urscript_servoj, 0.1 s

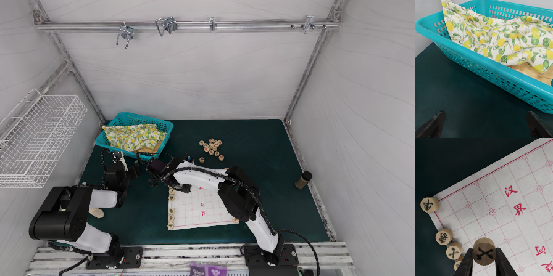R joints 59 122 99 -61 21 82, 273 45 76, 35 -10 -93, -39 -92 -5, 25. L joints -1 89 21 43 -13 -7, 376 330 79, 88 21 -42, 24 -97 1, 93. Camera -127 -52 872, 64 -1 -77, -2 -100 0
servoj([1.0333, 2.1327, 1.7290, -1.0613, 0.3665, 1.4261]) # right
rq_move(187) # right
servoj([-0.0223, 1.5461, 0.3587, 0.7444, -0.2321, -0.1165]) # left
rq_move(0) # left

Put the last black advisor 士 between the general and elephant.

servoj([1.1152, 2.1280, 1.7432, -1.0354, 0.3744, 1.4038]) # right
rq_move(200) # right
